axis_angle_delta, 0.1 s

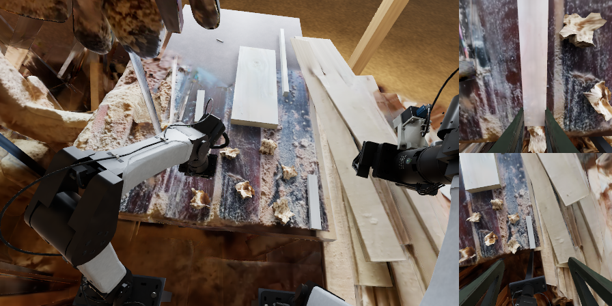R 263 -324 308, 46 -8 -88, -17 -98 -1, 92. L 337 76 72, 24 -2 -97, -4 -100 1, 28. Camera -2 -1 700, 56 -1 -83, 9 -99 7

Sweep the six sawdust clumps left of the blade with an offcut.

right position: -2.0 -3.7 0.3; rotation: -0.05 -0.05 -1.00 8.6
left position: -2.4 -6.5 1.5; rotation: -0.22 -0.66 0.72 3.6; gripper: 0.0
